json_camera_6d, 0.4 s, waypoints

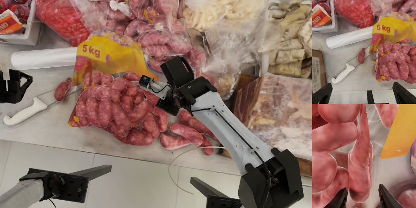R 28 -16 739, -31 7 95, 43 -88 21, 50. L -340 -62 492, 8 -28 96, 99 16 -4, 95. Camera 777, 1 -22 -98
{"right": {"position": [0.028, -0.016, 0.739], "rotation": [-0.847, -0.473, -0.240, 0.432, -0.878, 0.206], "gripper": 0.050}, "left": {"position": [-0.340, -0.062, 0.492], "rotation": [0.141, -0.947, -0.287, 0.987, 0.157, -0.035], "gripper": 0.095}}

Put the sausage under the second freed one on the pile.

{"right": {"position": [0.015, -0.012, 0.776], "rotation": [-0.847, -0.476, -0.237, 0.439, -0.877, 0.196], "gripper": 0.044}, "left": {"position": [-0.340, -0.062, 0.492], "rotation": [0.140, -0.947, -0.288, 0.987, 0.157, -0.036], "gripper": 0.095}}
